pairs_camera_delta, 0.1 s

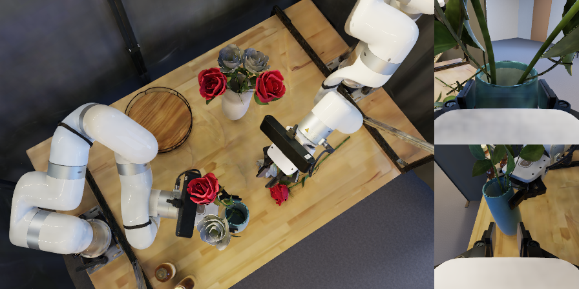R 138 98 1042, -60 72 36, -59 -70 41, 32. L 61 203 1060, 99 14 -1, -14 95 -28, 78. Camera 1258, 0 -28 -96

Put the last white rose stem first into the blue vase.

R: position x=+9 y=+12 z=+24 rotation rx=+4.0 ry=+5.0 rz=-4.0 grip=+1 | L: position x=+0 y=+0 z=+0 grip=-11
